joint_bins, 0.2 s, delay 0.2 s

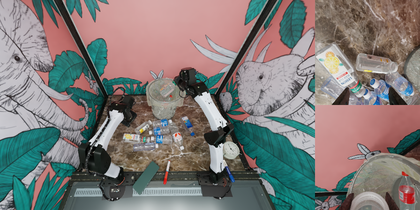R joints 27 122 144 -49 13 64, 537 -84 377, 87 18 -45, -26 -61 -75, 39. L joints -17 88 84 -69 -4 -71, 323 242 188, 28 -1 -96, 81 -53 24, 50. Camera -101 61 890, 63 -1 -78, -1 -100 0

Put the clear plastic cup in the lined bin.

132 136 129 133 137 119 103 133 127 121 128 130 123 142
